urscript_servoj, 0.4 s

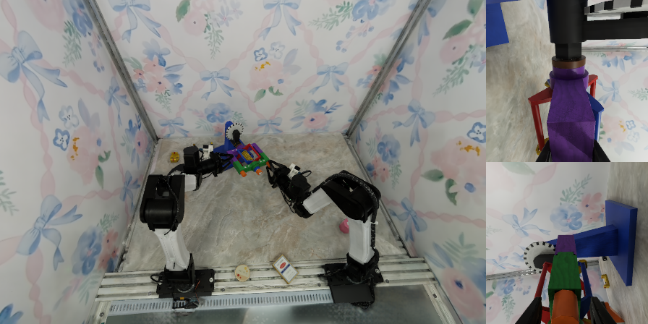R joints 34 118 42 77 6 100, 425 -39 135, 88 47 0, -8 16 -98, 39. L joints -3 109 55 34 56 -72, 448 139 162, 47 -86 -17, 8 -16 99, 28. Camera -123 113 859, 62 -3 -78, -5 -100 1
servoj([0.5972, 2.0636, 0.7244, 1.3419, 0.1134, 1.7423]) # right
rq_move(148) # right
servoj([-0.0517, 1.9011, 0.9588, 0.5978, 0.9730, -1.2625]) # left
rq_move(179) # left

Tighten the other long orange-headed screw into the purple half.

servoj([0.6085, 2.0619, 0.7164, 1.3567, 0.1440, 0.6973]) # right
rq_move(147) # right
rq_move(194) # left
